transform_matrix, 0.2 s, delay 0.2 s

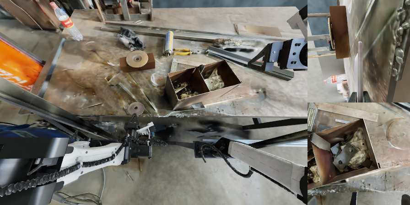R 276 -356 311, 51 0 -86, 1 -100 0, 94. L 163 112 40, 96 -1 -27, -27 1 -96, 7. Camera 45 -1 554, 36 2 -93, 1 -100 -2
right matrix: 0.861 0.006 0.508 0.276 0.004 -1.000 0.003 -0.356 0.508 -0.001 -0.861 0.311; gripper: 0.094
left matrix: -0.012 -0.268 0.963 0.163 -1.000 0.007 -0.011 0.112 -0.003 -0.963 -0.268 0.040; gripper: 0.007

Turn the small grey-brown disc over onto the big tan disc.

right matrix: 0.861 0.005 0.508 0.275 0.004 -1.000 0.004 -0.356 0.508 -0.001 -0.861 0.311
left matrix: 0.023 -0.252 0.967 0.170 -0.998 -0.056 0.009 0.111 0.052 -0.966 -0.253 0.128; gripper: 0.000
